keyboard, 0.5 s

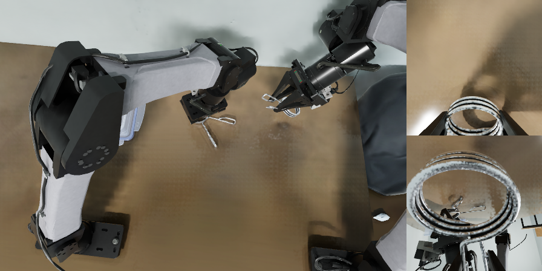R 155 454 274, -69 69 -20, 23 -5 -97, 26. L -41 539 305, -27 94 20, 87 15 47, 56. Camera 565, -5 92 39, 100 5 0

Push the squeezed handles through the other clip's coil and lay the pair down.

R> x26 L> d1 w1 x40
